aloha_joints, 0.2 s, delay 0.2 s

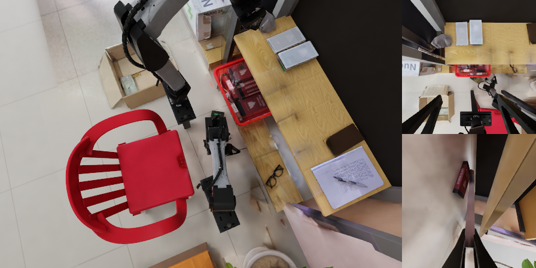R joints 70 201 99 -6 70 14, 228 -66 107, 85 -42 -32, 33 -5 94, 13. L joints 13 78 98 -83 6 11, 279 277 766, 47 -1 -88, 0 -100 1, 93. Camera -26 -98 1232, 8 19 -98, 93 -37 0
[0.228, 1.357, 1.718, -1.452, 0.112, 0.192, 1.00, 1.220, 3.508, 1.726, -0.112, 1.230, 0.240, 0.14]

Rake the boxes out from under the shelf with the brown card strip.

[0.228, 1.357, 1.718, -1.452, 0.112, 0.192, 1.00, 1.111, 3.506, 1.766, -0.072, 1.313, 0.135, 0.00]
